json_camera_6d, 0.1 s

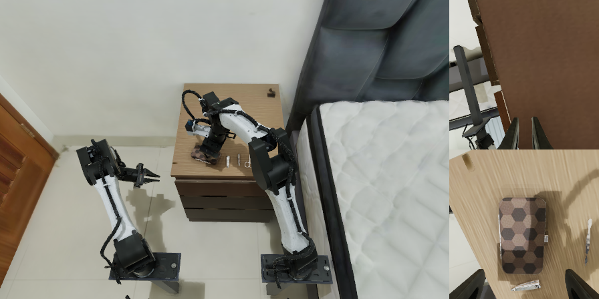R -48 -4 1003, -23 48 85, 35 -77 53, 84. L -294 127 1167, 88 18 44, 5 -95 29, 15. Camera 1374, 0 -56 -83
{"right": {"position": [-0.048, -0.004, 1.003], "rotation": [-0.907, -0.421, -0.004, 0.354, -0.768, 0.534], "gripper": 0.084}, "left": {"position": [-0.294, 0.127, 1.167], "rotation": [-0.475, 0.237, 0.848, 0.050, -0.954, 0.294], "gripper": 0.015}}

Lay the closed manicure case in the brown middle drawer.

{"right": {"position": [-0.048, -0.007, 1.002], "rotation": [-0.906, -0.422, -0.009, 0.354, -0.771, 0.530], "gripper": 0.084}, "left": {"position": [-0.245, 0.193, 1.158], "rotation": [-0.321, 0.438, 0.840, 0.029, -0.882, 0.471], "gripper": 0.014}}
